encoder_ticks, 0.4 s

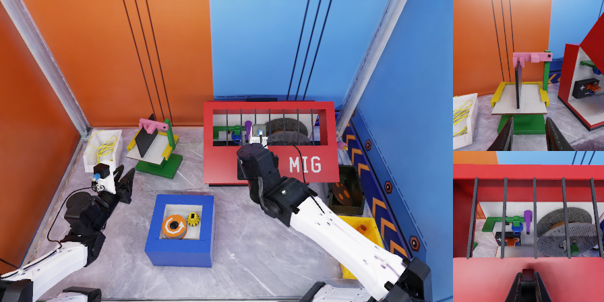R joints 40 72 66 -22 36 17, 348 -141 308, 92 0 -39, 1 -100 1, 14. L joints -5 66 17 49 11 1, 353 238 222, 96 -28 1, -28 -96 -1, 35. Camera -127 -58 873, 65 -1 -76, -1 -100 0
2507,2869,2800,1794,2457,2247,14,1993,2797,2245,2610,2179,2055,35

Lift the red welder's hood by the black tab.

2473,2924,2986,1735,2433,2200,10,1993,2797,2244,2610,2179,2055,36
